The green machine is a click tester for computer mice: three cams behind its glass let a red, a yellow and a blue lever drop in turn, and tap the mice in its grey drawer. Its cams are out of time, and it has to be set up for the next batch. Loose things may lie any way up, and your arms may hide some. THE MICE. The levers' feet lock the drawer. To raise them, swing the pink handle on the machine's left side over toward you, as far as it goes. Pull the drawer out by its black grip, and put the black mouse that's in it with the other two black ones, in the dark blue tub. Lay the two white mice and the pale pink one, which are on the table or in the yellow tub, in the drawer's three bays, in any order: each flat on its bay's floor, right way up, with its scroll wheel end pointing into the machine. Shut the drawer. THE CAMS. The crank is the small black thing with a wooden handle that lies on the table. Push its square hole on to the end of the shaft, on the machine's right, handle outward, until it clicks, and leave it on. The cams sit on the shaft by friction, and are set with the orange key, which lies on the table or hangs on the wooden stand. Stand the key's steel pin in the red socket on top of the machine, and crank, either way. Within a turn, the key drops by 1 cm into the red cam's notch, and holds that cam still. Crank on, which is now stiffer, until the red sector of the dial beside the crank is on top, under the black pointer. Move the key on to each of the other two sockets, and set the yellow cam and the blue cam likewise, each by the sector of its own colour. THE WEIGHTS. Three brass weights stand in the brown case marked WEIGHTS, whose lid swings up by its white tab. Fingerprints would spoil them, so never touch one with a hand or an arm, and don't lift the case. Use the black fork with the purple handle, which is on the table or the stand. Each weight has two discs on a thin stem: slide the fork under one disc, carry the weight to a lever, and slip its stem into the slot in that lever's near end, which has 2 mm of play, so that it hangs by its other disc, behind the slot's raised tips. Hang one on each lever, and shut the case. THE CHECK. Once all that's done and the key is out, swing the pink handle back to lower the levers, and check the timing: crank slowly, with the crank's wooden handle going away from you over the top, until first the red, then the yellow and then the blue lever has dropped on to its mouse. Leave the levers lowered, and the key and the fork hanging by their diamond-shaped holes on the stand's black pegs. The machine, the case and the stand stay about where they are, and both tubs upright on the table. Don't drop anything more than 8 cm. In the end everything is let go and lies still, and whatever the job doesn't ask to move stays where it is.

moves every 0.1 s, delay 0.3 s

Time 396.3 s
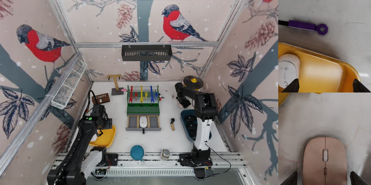C550 R602713396542589518542499409076 L437690331495594535599500513079

L478504490498508499500
L483504493499510500500
L484503495500510500500
L479501495501507500500
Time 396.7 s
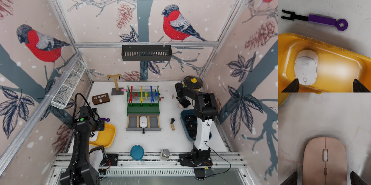C550 R602713396542589518542499409076 L426692327496595531599500512079

L482499497502506500500
L488497501503507500500
L494499504504506501500
L498501505505505501500
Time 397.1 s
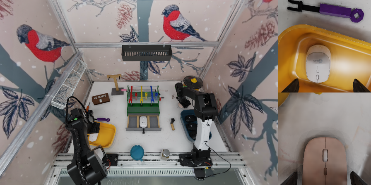C550 R602713396542589518542499409076 L419695324498596527600499510079

L500503506505504501500
L501507504504503500500
L502509503503502500500
L501510503503501500500
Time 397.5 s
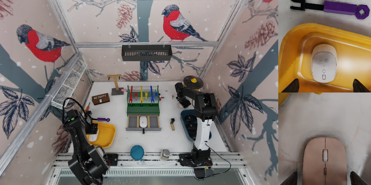C550 R602713396542589518542499409076 L417695324498596528600500506079

L501508503503501500500
L501505503503501500500
L501502503503501500500
L502501503503501500500
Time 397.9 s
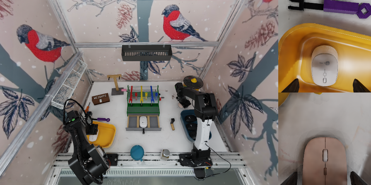C550 R602713396542589518542499409076 L417698324499596527600500505079

L502501502503500500500
L503501501503500499500
L503501501
L503501501
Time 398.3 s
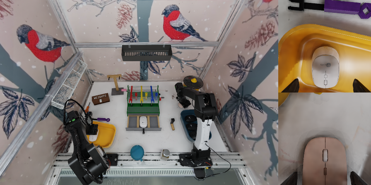C550 R602713396542589518542499409076 L417698324498596528600500504079

L503501502
L504501501
L504501501
L504501501
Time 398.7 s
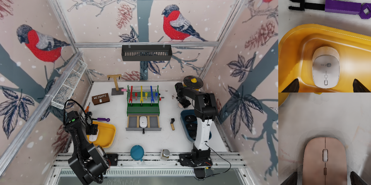C550 R602713396542589518542499409076 L416698324499596528600500505079

L503501502
L503501502
L503500502
L502499502
L502499501
L502499501
R500500500500500500493 L502499501
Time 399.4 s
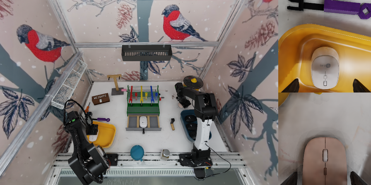C550 R602713396542589518542499409076 L417699324499596528600499505079

R500500500500500500493 L502499501
R500500500500500500486 L502500501
R500500500500500500486
R500500500500500500486
R500500500500500500486
R500500500500500500486
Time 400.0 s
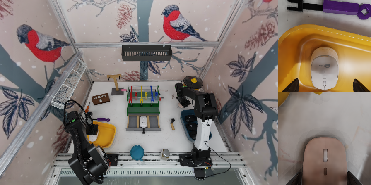C550 R602713396542589518542499409059 L417699324500596529600499504079

R500500500500500500493
R500500500500500500493
R500500500500500500493
hold
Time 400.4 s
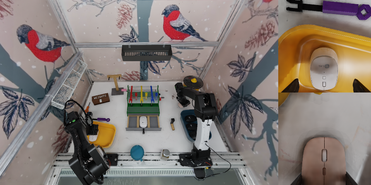C550 R602713396542589518542499409056 L417699324499595530600499504079

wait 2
R500485500
R500471500
R491455495501496500490
R482440492502492501490
R466444482504485501490
R455452475505479501490
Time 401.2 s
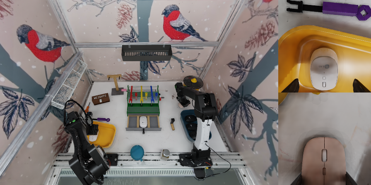C550 R602711395543589515542496409056 L417699324499595530600499504079

R448467468504475501490
R447479467502474500490
R447482472503474501490
R447481474505474502490
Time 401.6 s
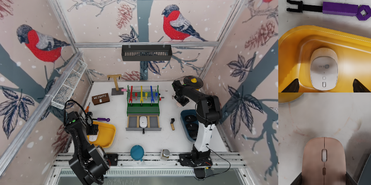C550 R589699386539589524558497418056 L417699324499595530600499504079

R447478474506474503490
R446478473506474504490
R446479473505474504490
R445481472505475504490
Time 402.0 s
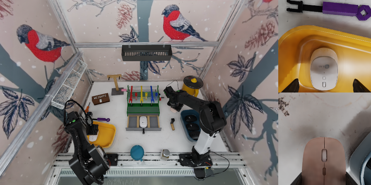C550 R572697374532589533578495438056 L417699324499595530600499504079

R445482471504475504490
R445482471504475504490
R445481470503475504490
R446482469503475504490
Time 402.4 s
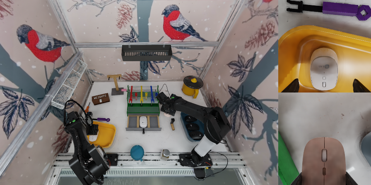C550 R555694363521588542593496462056 L417699324499595530600499504079

R449488472503476504490
R452492476503478504490
R467503490503485505490
R480515502502492505490
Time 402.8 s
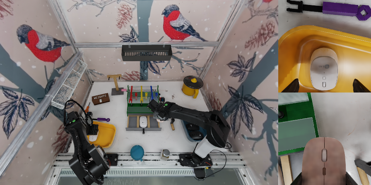C550 R538693352510588547599495489056 L417699324499595530600499504079

R491514507501497504490
R492507507500498504490
R491497506501498505490
R492494505501499506490
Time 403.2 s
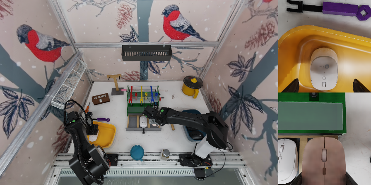C550 R531697348504587549600495501056 L417699324499595530600499504079

R493494504501499505490
R494495504500499505490
R494495503500499505490
R495495503500499505490
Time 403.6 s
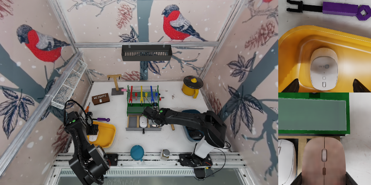C550 R531698349503587549600496501056 L417699324499595530600499504079

R495495503500499504490
R495495503500499504490
R495495503500499504490
R495495503500499504490
R495495503500499504490
R495495503500499504490
R495495502500499504490
R496495502500499504490
R496495501501499503490
R497495501
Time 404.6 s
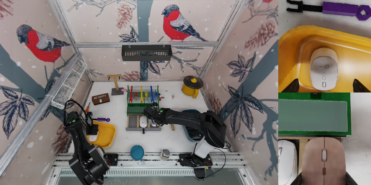C550 R530698350502587549600497502056 L417699324499595530600499504079

R498495501
R499495500
R499495500
R499495500
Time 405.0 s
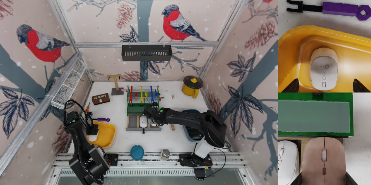C550 R530698350501587549600498502056 L417699324499595530600499504079

R499495500
R499495500
R499495500
R499495500
R499496500
R499497500
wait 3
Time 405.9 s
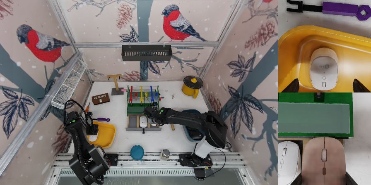C550 R529696350499587550600499502056 L417699324499595530600499504079

R500509500499501500490
R500518500
R501517500
R500521500498502500490
R499522501
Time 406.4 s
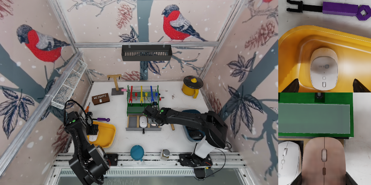C550 R529697350499587550600500503056 L417699324499595530600499504079

R499524501497502500490
R500524500496501499490
R500521501496501499490
R499519500497501499490
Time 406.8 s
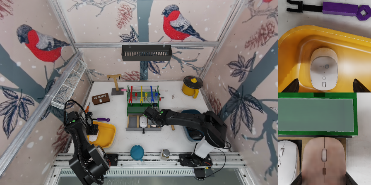C550 R529701350498587549600501503056 L417699324499595530600499504079

R500517500497501499490
R501518499497501499490
R501518499497501498490
R502517499497501498490
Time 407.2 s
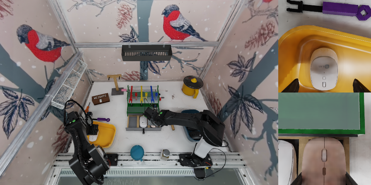C550 R529705350498588548600501502056 L417699324499595530600499504079

R502515499498501498490
R502512500
R502511500
R502510500
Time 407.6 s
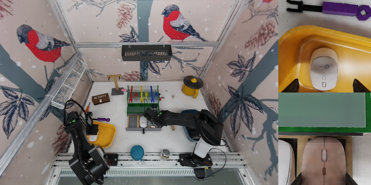C550 R529707350498588547600501502056 L417699324499595530600499504079

R502510500498501498490
R503510499498501498490
R503510499498501498490
R503510499498501498490
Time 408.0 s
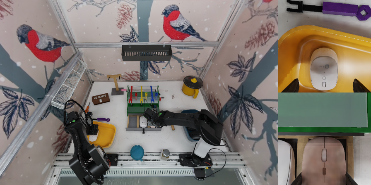C550 R529707350497588547600502502056 L417699324499595530600499504079

R503510499498501498490
R503510499498501497490
R503509499498501498490
R502506499
R501503499
R501502500
R501502500
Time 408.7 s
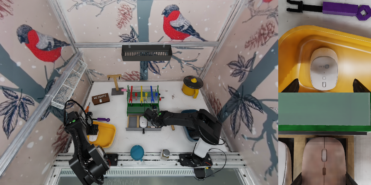C550 R529709350499589546600501502055 L417699324499595530600499504079

R501502500
R500502499
R500502499
R500502499
R500502499
R500502499
R501502500
R501502500
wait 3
L499512501500498500494
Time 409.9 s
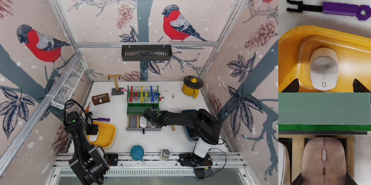C550 R529709350499589545600500501056 L417699324499595530600499504079

L499524502500496500494
L498530502500495500500
L496528505501495501500
R500486500502500499490 L493522507502495503500
R501471500505500499490 L493519507502497503500
R502457499505500499490 L494512507502498503500
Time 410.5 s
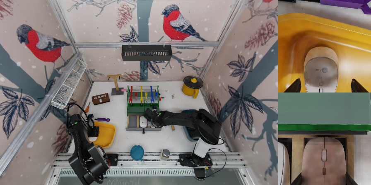C550 R529709350499589545600500501056 L418707323501596528600497507074

R501442499506500501490 L494506506502498502500
R500435499507500502490 L495501506502498502500
R516448493508499500490 L496500504
R532465487509498498490 L498501502
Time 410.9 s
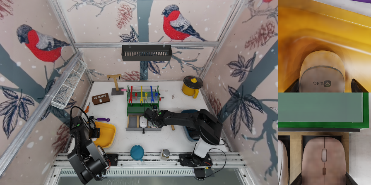C550 R530704349500589545600499501056 L418712324499595530600499509074

R541478484509498497490 L499501501
R545489484509497496490 L499502501
R543494487510497497490 L499502501
R542498489512496497490 L499501501
